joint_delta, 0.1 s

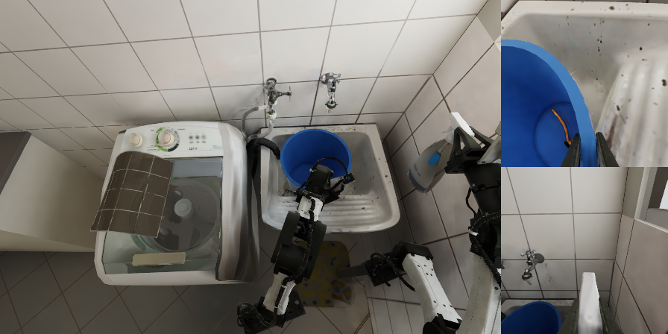R joints -34 38 65 -27 -14 0, 221 -328 729, 94 -34 0, -34 -94 0, 18. L joints -43 119 67 7 25 39, 326 -165 315, 19 -74 -65, -97 -6 -22, 15. Camera 68 187 1217, 45 -6 -89, -32 -94 -10

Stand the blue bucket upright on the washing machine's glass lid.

R500500500500500500483 L503471501507507504485
